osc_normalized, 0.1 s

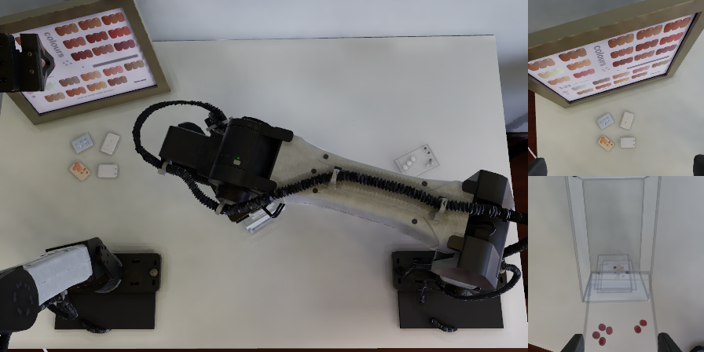R 122 30 162, 5 -1 -100, 50 -86 3, 47. L 278 350 296, 44 -3 -90, -3 -100 1, 93. Camera 2 0 851, 20 2 -98, -1 -100 -3

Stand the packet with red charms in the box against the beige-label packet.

[0.001, -0.003, -0.011, -0.005, 0.005, 0.003, 0.14, 0.000, 0.000, 0.000, 0.000, 0.000, 0.000, -1.00]
